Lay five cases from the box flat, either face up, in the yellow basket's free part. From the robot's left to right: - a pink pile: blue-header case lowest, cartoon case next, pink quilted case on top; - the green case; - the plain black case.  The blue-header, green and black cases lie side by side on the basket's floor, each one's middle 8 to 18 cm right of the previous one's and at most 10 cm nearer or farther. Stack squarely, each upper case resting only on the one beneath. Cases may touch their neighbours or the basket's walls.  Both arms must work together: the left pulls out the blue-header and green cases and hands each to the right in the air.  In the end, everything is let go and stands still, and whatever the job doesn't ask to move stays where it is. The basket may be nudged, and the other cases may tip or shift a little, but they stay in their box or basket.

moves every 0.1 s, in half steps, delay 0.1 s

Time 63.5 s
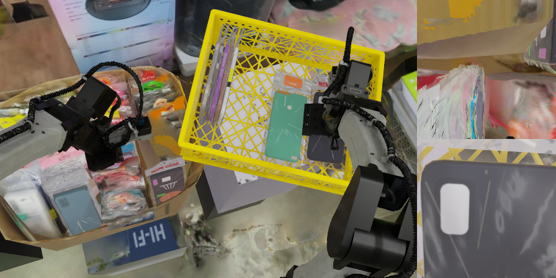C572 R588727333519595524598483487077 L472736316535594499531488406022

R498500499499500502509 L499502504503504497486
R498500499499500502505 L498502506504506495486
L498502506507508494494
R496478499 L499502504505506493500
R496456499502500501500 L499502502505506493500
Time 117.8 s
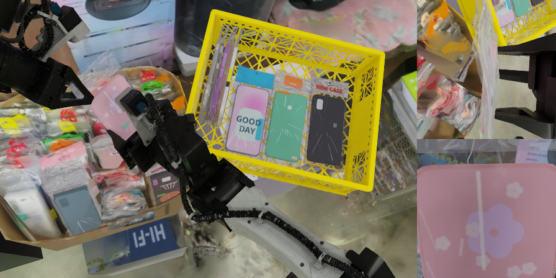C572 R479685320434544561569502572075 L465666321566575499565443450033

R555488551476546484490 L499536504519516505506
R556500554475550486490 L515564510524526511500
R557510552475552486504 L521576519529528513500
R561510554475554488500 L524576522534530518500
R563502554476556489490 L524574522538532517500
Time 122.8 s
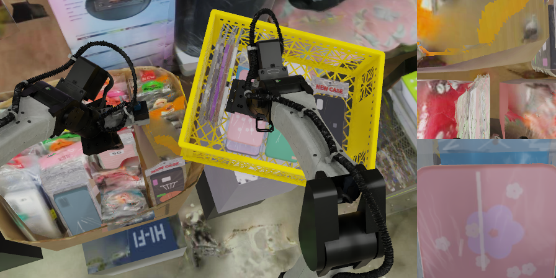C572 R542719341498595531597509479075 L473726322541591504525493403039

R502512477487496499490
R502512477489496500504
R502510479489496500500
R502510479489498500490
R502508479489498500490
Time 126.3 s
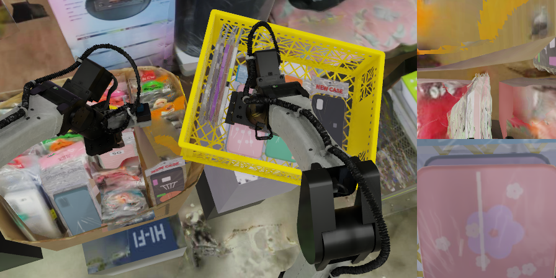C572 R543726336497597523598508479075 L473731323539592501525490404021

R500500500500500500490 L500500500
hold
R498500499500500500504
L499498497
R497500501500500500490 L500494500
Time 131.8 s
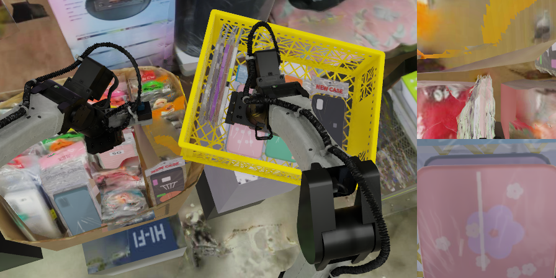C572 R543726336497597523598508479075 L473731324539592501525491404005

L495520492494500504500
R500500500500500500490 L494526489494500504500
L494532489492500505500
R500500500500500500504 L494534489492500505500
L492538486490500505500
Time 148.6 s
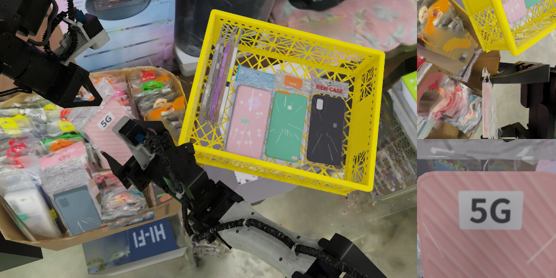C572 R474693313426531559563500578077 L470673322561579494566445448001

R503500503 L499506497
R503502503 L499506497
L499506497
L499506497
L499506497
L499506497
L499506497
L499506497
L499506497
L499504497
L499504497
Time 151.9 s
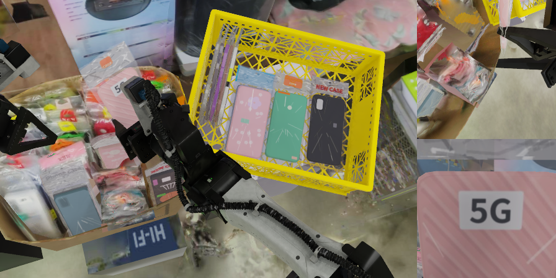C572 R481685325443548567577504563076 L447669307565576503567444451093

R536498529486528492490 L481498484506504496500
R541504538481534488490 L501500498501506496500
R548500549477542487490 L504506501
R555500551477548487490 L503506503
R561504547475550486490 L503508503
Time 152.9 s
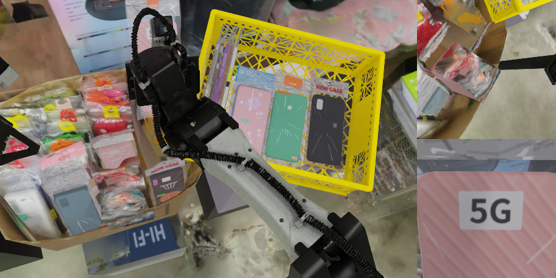C572 R493678347482560578598508516076 L442668304567574507566446447093

R595526509467542485490 L501508503
R609534489466534487490 L501508503
R611538474466526487490 L501506503
R606534464469518490490 L499504502
R599528455472510494490 L499504502
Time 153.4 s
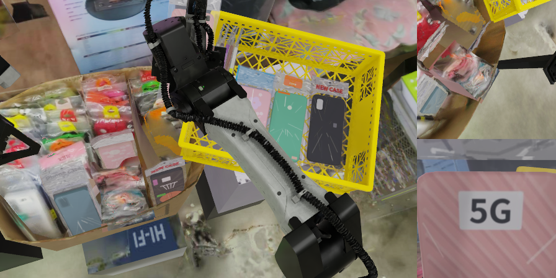C572 R508681353503570571599505490076 L443669304567574506565445447093

R598526446473506498490 L499504502
R597520439474502501490
R592514439475498503490
R588514440475496503490
R581528441471494504490
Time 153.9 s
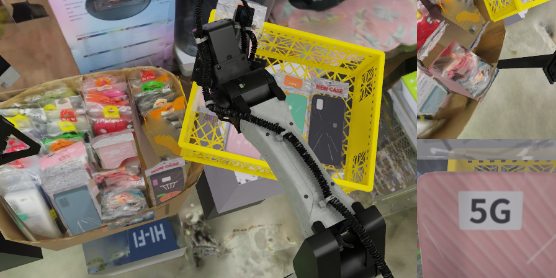C572 R528686349509577563598505479076 L443669304567574506565445448093

R574542441466492504490
R567550438464490505490
R547566441461486506490
R526576444460484510490
R511586449459482512490
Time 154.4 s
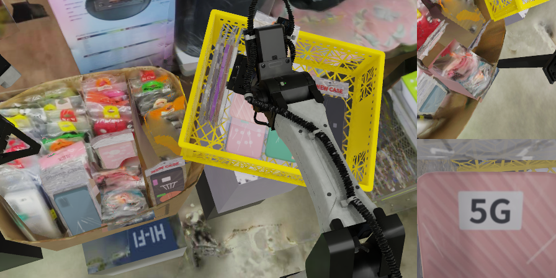C572 R544694346509585552596506474076 L443669304567574505565445448093

R502596451457484511490
R496600455458484509490
R491590456463486507490
R490564460470486505490
R490552464476488506490
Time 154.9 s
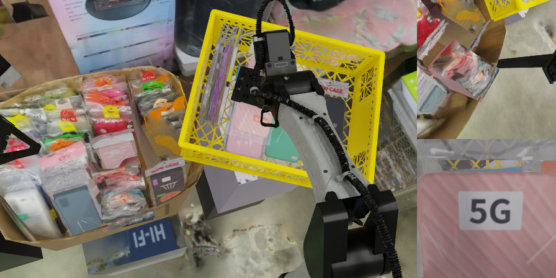C572 R545708343503592539597507476076 L443669304567574505565445448093

R492546467479488505490
R493546467479490505490
R495544470479490505490
R495540470481490504490
R495538470481490504490
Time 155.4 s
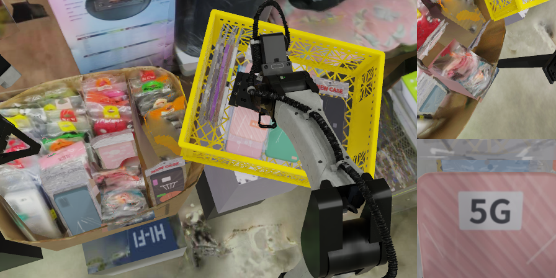C572 R544713342502594534597507476076 L443669304567574505565445448093

R495538470481490504490
R495538470481490504490
R495534470483490504490
R495526468484490502490
R495522468484490502490
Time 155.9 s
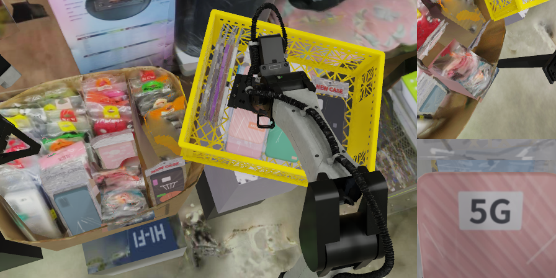C572 R544716342501594533597507476076 L443669304567574505565445448093

R497520469484490502490
R497520469484490502490
R497520469484490502490
R497520469484490502490
R497520469484490502490
R497520469486492503490
R498516471487496501490
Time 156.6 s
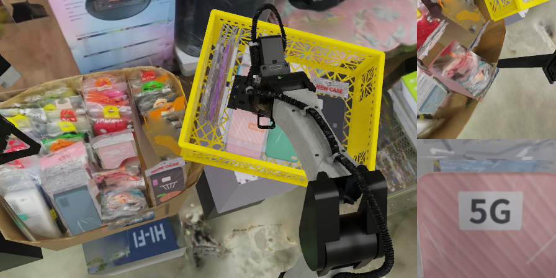C572 R543717342499595532597508479076 L443669304567574505565445448093

R501510477489498500490
R500506483492498499490
R501504486492498499490
R501504486494500500490
R501504486494500500490
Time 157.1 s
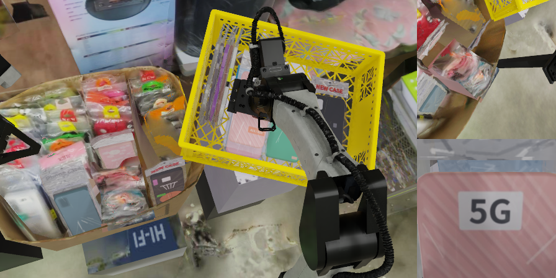C572 R543718340499596529598508480076 L443669304567574505565445448093

R501502487494500500490
R501502487494500500490
R501502487494500500490
R501502487494500500490
R501502487494500500490
R500502489
R500500494
R500500496
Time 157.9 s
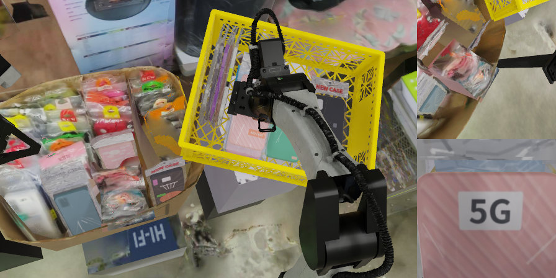C572 R543719339499596527598507480076 L443669304567574505565445448093

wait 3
R498504499
R498510499
R496514499
R496520499
R496522500
R496520505
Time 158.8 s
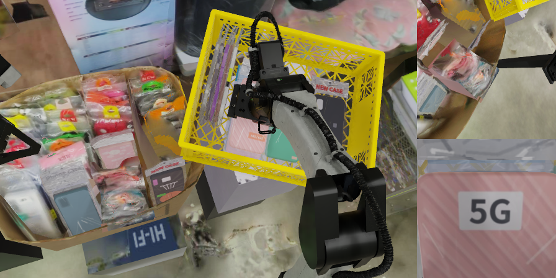C572 R544721337499597524598506480076 L443669304567574505565445448093

R494518510506500500490
R494516515508500501490
R494516515508500501490
R496510516508502501490
R494504515508500501490
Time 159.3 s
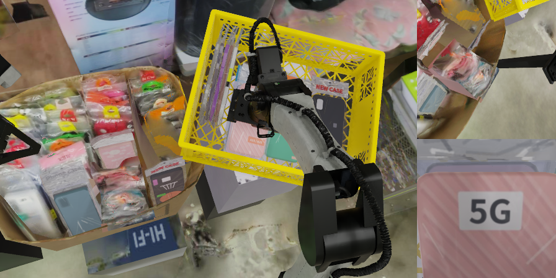C572 R544724336499597523598506480076 L443669304567574505565445448093

R496500516508502501490
R495500513506502500490
R497500514506502500490
R498500512506500500490
R498500512506502500490
R495500513506502500490
R495500513506502500490
R498500512506500500490
R498500512506502500490
R498498512506502500490
R498498512506502500490
R498500512506500500490
R498500512506500500490
R495498513506502500490
R495498513506500500490
R495500513506502500490
R497498514506502500490
R498500512506502500490
R497498514506502500490
R498498512506502500490
R498498512506500500490
R498498512506502500490
R497498514506502500490
R495498519510502502490
R492498525512502502490
R492498525512502502490
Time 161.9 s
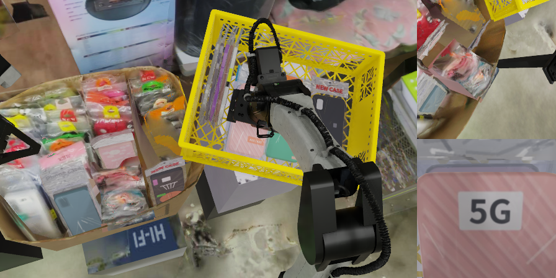C572 R544725337499597524598506480076 L443669304567574505565445448093

R492500520510502502490
R493500517510502502514
R496500516508502501510
R497500514508502501507
R495500513506502500500
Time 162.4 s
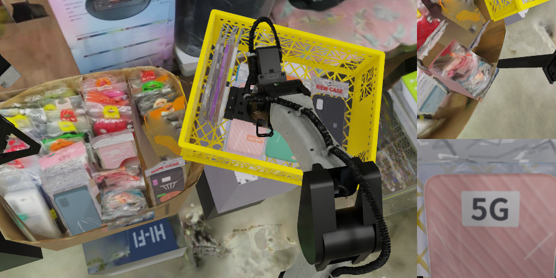C572 R544725338499596526598507480086 L443669304567574505565445448093

R496500511506502500500
R496500511506502500500
R496500511506502500500
R496500511506502500500
R496500511506502500500
R496480509506502500500
R498462506
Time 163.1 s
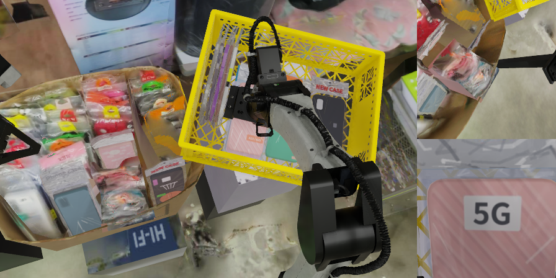C572 R543724339498596528598507480085 L443669304567574505565445448093

R502426501511502500500
R506388496516502498500
R512352492523502496500
R517328489529502496500
R531332480527502491509
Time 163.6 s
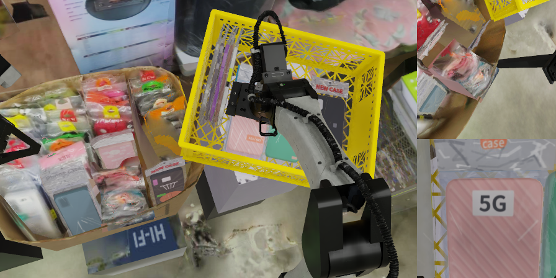C572 R544714339498594533598509480085 L443669304567574505565445448093

R543348467522502487509
R557360458517502485506
R566366453514500482500
R575364450512500479500
R576364448512500479500
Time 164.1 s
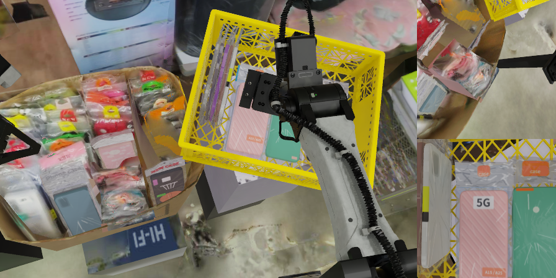C572 R550689335501589545598508480094 L443669304567574505565445448093

R555400457509498482500
R536436467505498487500
R518468475500498489500
R515474482501498492500
R514472486503500493500
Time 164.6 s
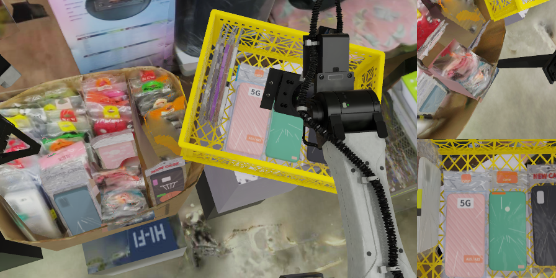C572 R556678330506587548598504481094 L443669304567574505565445448093

R514470491505500493500
R514470491507500494500
R514468492507500494500
R514468492507500494500
R514468492507500494500
R514468492507500494500
R514468492507500494500
R511470494507502494500
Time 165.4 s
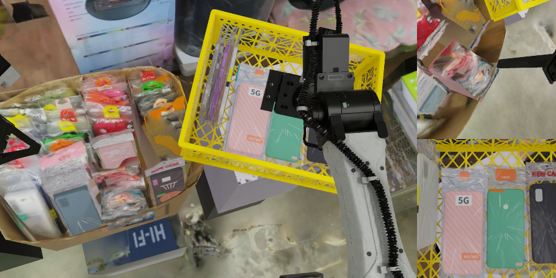C572 R556677330507588547598503481094 L443669304567574505565445448093

R508474495506502496500
R506484496
R503494497
R501496496
R501496498
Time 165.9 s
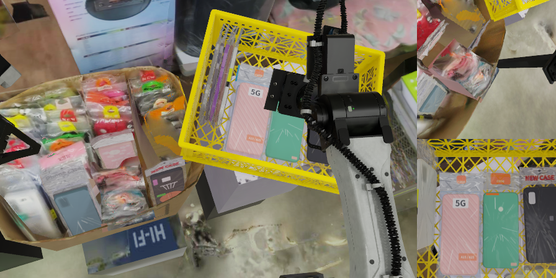C572 R558674329509586549598501481094 L443669304567574505565445448093

R501496498
R501496498
R501496498
R501496498
R501496498
R501496498
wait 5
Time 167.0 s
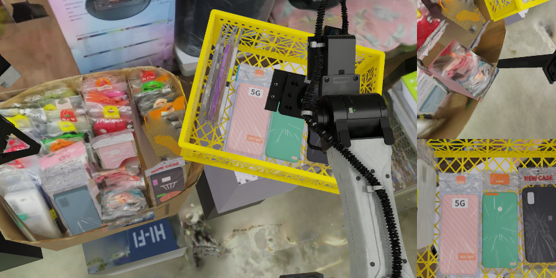C572 R558674329509586550598501481094 L443669304567574505565445448093

hold
hold
hold
hold
hold
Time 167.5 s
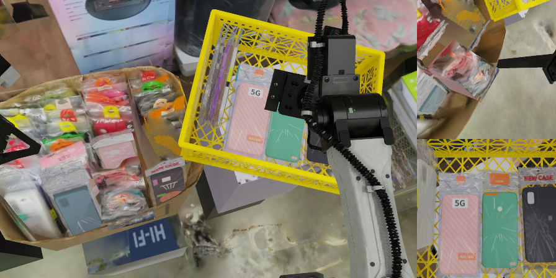C572 R558674329509586550598501481094 L443669304567574505565445448093

hold
hold
hold
hold
hold
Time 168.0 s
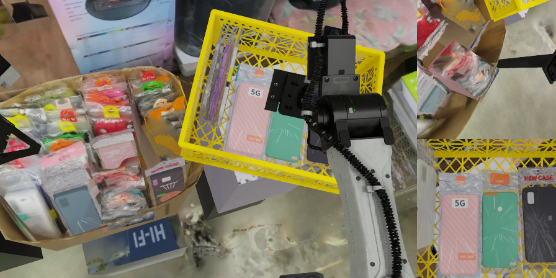C572 R558674329509586550598501481094 L443669304567574505565445448093

done
